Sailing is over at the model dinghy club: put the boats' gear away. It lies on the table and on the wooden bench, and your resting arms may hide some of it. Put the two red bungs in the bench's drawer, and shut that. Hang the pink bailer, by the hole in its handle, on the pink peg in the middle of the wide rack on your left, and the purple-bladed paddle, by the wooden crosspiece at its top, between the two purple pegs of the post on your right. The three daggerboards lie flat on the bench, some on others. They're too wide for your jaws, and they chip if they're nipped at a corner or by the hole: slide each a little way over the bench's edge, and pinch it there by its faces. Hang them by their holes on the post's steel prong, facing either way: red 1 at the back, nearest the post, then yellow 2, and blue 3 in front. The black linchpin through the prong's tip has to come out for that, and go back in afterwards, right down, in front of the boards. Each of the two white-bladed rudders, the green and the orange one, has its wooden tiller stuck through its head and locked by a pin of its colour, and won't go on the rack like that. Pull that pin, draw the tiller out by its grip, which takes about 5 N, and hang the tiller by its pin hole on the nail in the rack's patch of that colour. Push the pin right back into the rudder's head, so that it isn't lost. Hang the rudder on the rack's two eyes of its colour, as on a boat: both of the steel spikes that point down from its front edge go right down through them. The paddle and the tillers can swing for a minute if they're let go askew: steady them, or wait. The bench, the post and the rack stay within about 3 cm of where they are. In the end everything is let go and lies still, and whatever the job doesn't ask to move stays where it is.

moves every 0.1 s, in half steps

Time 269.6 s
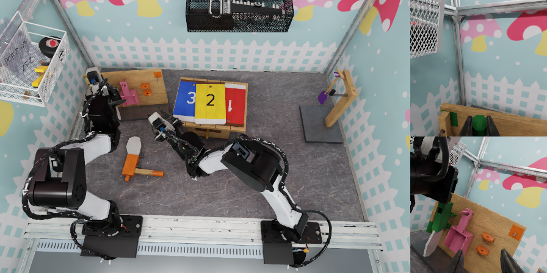C561 R454679376437476574576464554037 L408668404466493594594501534014

hold
L500504500
L500506500
L500508500
L500510500
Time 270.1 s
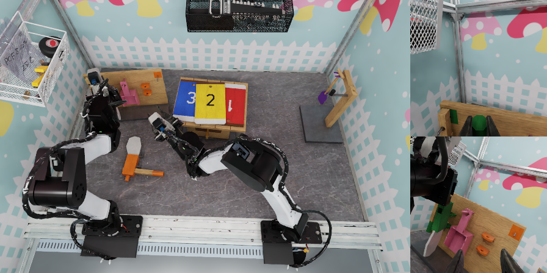C561 R454679376437476574576464554037 L408669404466494594594501534014

L500508500
L500508500
L500508500
L500512500
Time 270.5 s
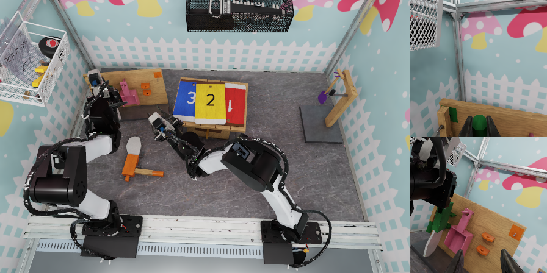C561 R454679376437476574576464554037 L408670404466493594594501534014

L500518500
L500524500
L500530502
L500536502494500500500
